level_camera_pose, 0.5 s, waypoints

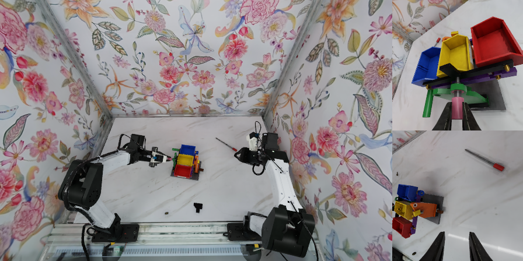R 213 713 422, -44 75 50, 86 50 1, 31. L -151 780 446, 88 46 12, -15 50 -85, 14. Camera 901, 0 77 64, 100 0 0
R553678356456575550586550501031 L462695361588546512485550415014

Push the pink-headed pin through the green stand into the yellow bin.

L465695361588546512486550415000
